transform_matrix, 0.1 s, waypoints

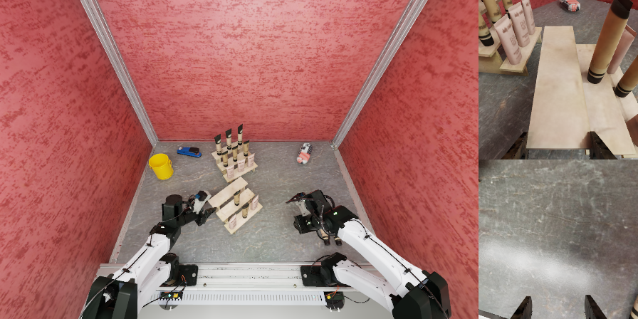R 179 -215 97, 27 17 -95, 27 -96 -9, 45. L 251 166 118, 59 -68 -42, -75 -66 0, 51. Camera -120 50 894, 63 -1 -78, 0 -100 1
right matrix: 0.923 0.274 0.272 0.179 0.235 -0.957 0.167 -0.215 0.306 -0.090 -0.948 0.097; gripper: 0.045
left matrix: 0.281 -0.754 0.594 0.251 -0.319 -0.657 -0.683 0.166 0.905 0.002 -0.425 0.118; gripper: 0.051

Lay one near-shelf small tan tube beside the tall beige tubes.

right matrix: 0.767 0.305 0.565 0.199 0.180 -0.947 0.268 -0.154 0.616 -0.104 -0.781 0.111; gripper: 0.046
left matrix: 0.283 -0.753 0.595 0.251 -0.320 -0.658 -0.681 0.166 0.904 0.002 -0.427 0.118; gripper: 0.044
